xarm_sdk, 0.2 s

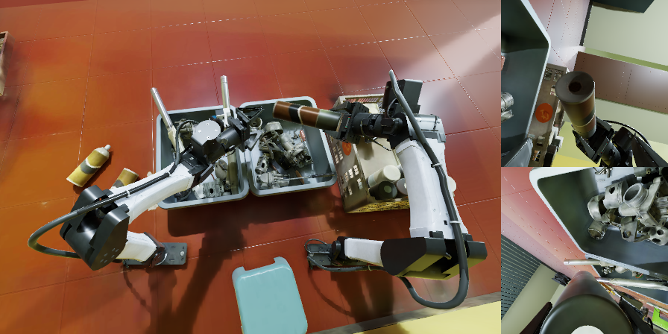R 368 -240 278, 51 54 -67, -86 24 -46, 56. L 371 -30 264, 63 -78 -9, 21 6 98, 87. Camera 6 4 818, 37 -2 -93, 1 -100 2
right.set_servo_cartesian([368.3, -240.4, 277.9, -145.4, 35.8, -83.6])
right.set_gripper_position(523)
left.set_servo_cartesian([370.8, -30.2, 264.2, 95.0, 11.3, 39.9])
left.set_gripper_position(805)

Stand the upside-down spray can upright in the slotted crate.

right.set_servo_cartesian([372.4, -269.1, 315.1, -140.2, 31.6, -83.6])
right.set_gripper_position(147)
left.set_servo_cartesian([352.3, -0.1, 244.5, 99.6, 7.0, 38.0])
left.set_gripper_position(812)
